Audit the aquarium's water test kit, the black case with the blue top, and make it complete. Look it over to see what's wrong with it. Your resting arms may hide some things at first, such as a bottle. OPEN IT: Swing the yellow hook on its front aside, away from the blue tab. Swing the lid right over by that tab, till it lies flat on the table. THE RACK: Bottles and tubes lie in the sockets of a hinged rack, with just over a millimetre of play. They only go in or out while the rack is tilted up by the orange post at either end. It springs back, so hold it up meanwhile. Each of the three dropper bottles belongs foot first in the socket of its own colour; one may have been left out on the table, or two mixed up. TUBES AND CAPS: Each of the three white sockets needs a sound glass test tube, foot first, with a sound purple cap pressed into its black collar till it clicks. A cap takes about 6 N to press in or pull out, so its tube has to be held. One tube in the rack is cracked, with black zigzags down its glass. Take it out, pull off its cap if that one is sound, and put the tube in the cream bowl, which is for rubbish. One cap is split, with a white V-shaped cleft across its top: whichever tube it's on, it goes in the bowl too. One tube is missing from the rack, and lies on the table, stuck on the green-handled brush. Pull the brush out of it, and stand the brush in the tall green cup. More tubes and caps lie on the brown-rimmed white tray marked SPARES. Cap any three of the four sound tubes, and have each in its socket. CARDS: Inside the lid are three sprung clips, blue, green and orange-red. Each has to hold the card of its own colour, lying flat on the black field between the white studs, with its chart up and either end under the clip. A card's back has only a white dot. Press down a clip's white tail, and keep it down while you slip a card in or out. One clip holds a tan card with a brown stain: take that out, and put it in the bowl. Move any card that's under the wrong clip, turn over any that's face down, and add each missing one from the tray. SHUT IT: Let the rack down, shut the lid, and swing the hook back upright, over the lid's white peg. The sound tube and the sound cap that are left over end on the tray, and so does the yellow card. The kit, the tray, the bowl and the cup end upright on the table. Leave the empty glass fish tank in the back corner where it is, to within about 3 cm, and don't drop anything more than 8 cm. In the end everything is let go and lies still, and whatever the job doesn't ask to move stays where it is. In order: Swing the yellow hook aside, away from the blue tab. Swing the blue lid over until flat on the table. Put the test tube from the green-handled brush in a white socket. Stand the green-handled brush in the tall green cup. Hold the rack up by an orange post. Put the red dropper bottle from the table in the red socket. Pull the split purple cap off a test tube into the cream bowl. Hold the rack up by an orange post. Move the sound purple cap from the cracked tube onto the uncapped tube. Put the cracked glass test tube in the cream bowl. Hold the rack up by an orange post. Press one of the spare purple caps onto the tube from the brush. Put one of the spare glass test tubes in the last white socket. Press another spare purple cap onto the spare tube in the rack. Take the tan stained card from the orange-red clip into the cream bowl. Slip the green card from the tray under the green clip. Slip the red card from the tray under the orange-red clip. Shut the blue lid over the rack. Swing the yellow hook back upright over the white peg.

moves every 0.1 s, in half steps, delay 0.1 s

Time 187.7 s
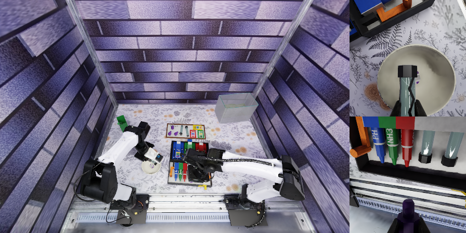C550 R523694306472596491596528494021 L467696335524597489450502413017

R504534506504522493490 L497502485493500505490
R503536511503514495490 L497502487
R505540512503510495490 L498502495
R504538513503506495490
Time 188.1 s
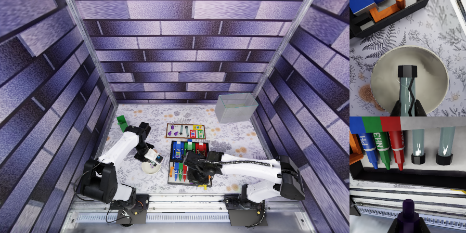C550 R524697306473596494595526485021 L467696333521597486450499413017

R503538513503506495490
R503540515503506495490
R506542514502506492490
R506538510502504492490
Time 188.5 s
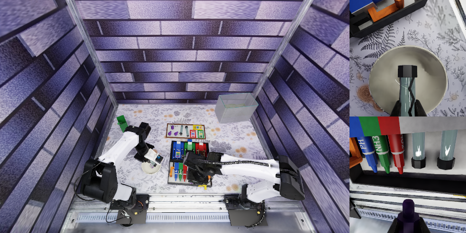C550 R523699307472596494595527484021 L467696333521597486450498413017

R504532509502504492490
R506528505502502492490
R508528506502502492490
R508526506502502492490
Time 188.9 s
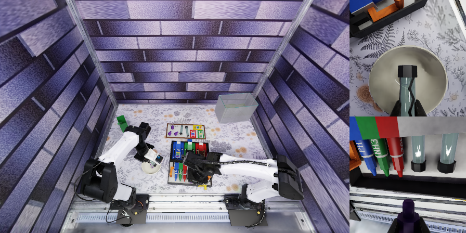C550 R523700307472596495595527484021 L467696333521597486450498413017

R508526506502502492490
R509522505502502492490
R505514503
R501506503
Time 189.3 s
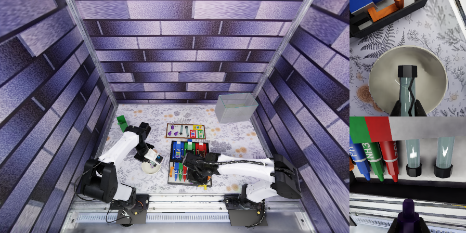C550 R524702308475597495596524483021 L467696333521597486450498413017

hold
hold
hold
hold
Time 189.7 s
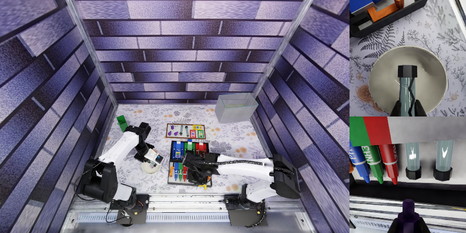C550 R524703308475597496596524483021 L467696333521597486450498413017

L500512500
L500524500
L501546498
L499564493
L500574496
L502574501
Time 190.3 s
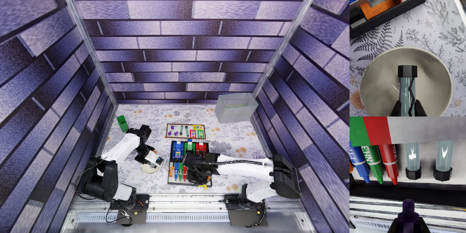C550 R524703308475597496596524483021 L466704332520597484450496413017

L504550506
L503528508505498498490
L503510508505498498514
L499510506504498500514
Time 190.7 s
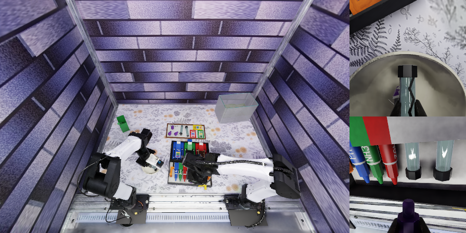C550 R524703308475597496596524483021 L467709333521597485450498414018

L497510501502498501512
L496508495
L496506495
L497504496
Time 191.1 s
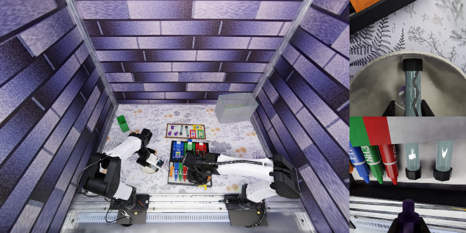C550 R524703308475597496596524483021 L467710333522597486450498413030

hold
hold
L498478499
L500458500
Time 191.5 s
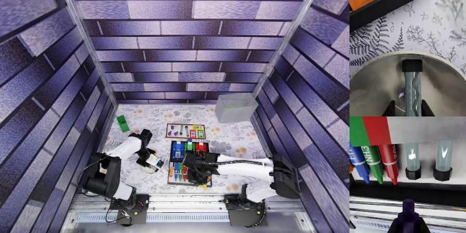C550 R524703308475597496596524483021 L467710332521597486450498413030

L500424500501500498500
L504396502504498497500
L514410489502484492500
L523438473498470486500
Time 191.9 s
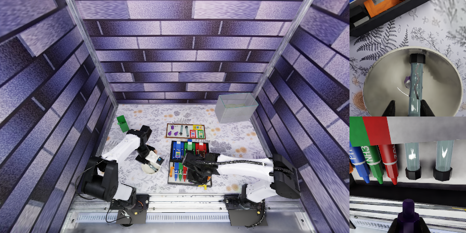C550 R524703308475597496596524483021 L467701335522597489451501413030

L529468461494458481500
L537482463494454477500
L543490468495450475500
L547492479498448472500
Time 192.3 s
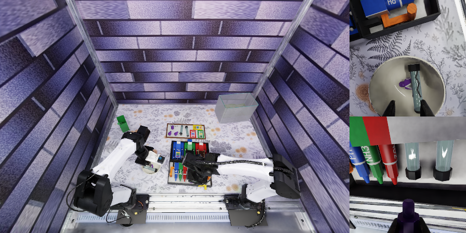C550 R524703308475597496596524483021 L470696330529596495468504405030

L550492485499448470500
L550492490502448470500
L551492492502448470500
L552494495502446470500
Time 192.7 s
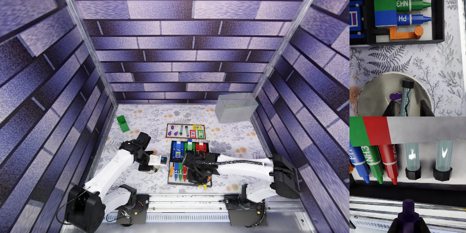C550 R524703308475597496596524483021 L476697324539592504495506400030

L551494497503446468500
L551494501505444469500
L547496504506442471500
L546496508507440472500
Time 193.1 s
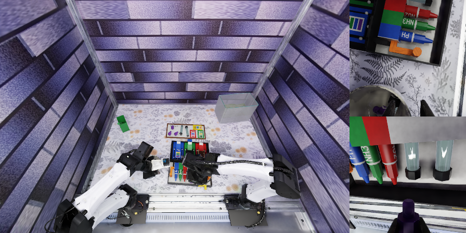C550 R524703308476597496596523483021 L482698320548587514518506402030

L543498513507438472500
L541498516508436471500
L539496520508436471500
L537490524510440471500
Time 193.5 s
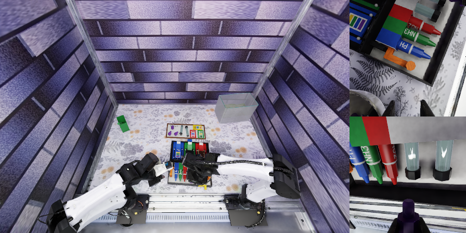C550 R524703308476597496596523483021 L487702316551582526540504408030

L534486526509446473500
L528482528511452474500
L527482527510458476500
L524484523511464479500
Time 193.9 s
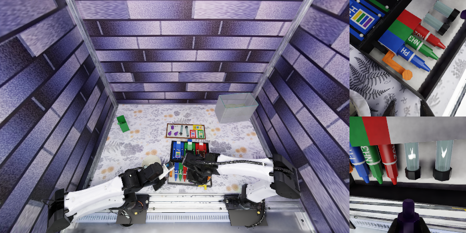C550 R524703308476597496596523483021 L490703316550579535555502417030

L525486522510466480500
L525488517510468480500
L521486520509474482500
L517482520509482482500
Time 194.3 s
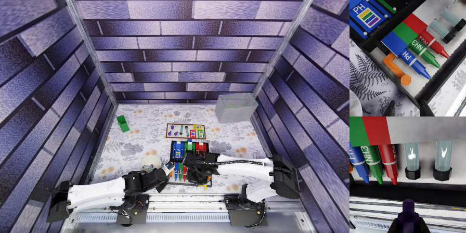C550 R524703308476597496596523483021 L492705315548577542566501425030

L514478521510486485500
L513478518509492487500
L512480515508494488500
L513480514507496490500
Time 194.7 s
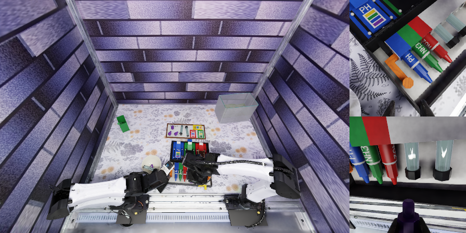C550 R524703308476597496596523483021 L493705316548575545569500427030

L511484510506496492500
L507488508505498496500
L504490505
L504496502
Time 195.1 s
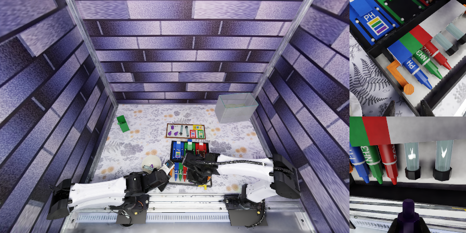C550 R524703308476597496596523483021 L494703318549573548570499429030

hold
hold
hold
hold
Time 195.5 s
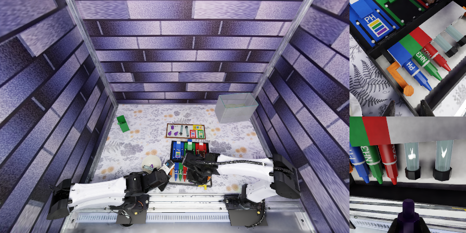C550 R524703308476597496596523483021 L494703318550572548570499429030

L511512505500498500500
L519526512500496500500
L524536519
L524542523
L518524518
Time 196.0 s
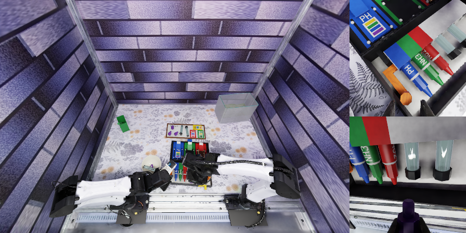C550 R524703308476597496596523483021 L496708320546574549572501430030

L515508510501502494500
L513498502501504494500
L505502498
L500508496497502501492
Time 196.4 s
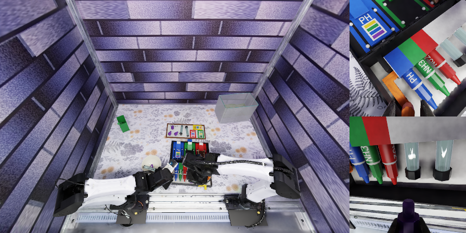C550 R524703308476597496596523483021 L498708322548572550572500431030

L498510495497502501492
L497510496497502501484
L497508496497502501486
L499504497497502501489
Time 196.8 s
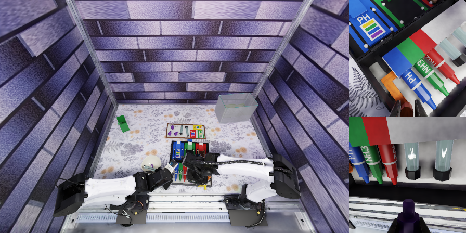C550 R524703308476597496596523483021 L498709322549572550572500430014

L499504497497502501492
L499504497499500502494
L499504497499500502494
L499504497
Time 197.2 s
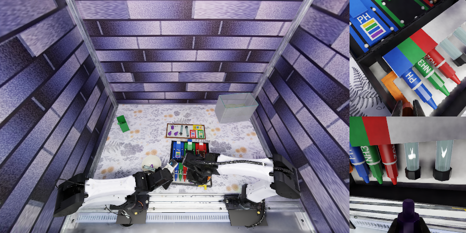C550 R524703308476597496596523483021 L498709322549572550572500430014

L499504497
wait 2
L500496500488500501490
L500490504481500502490
L501482507465500502490
L502474510455500504490
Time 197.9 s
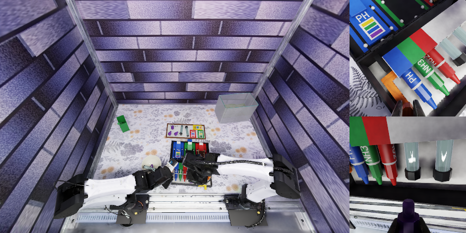C550 R524703308476597496596523483021 L498708322549575546571496430014

L503472513449500503490
L501472512446500504490
L501474512446502504490
L499478511446502504490
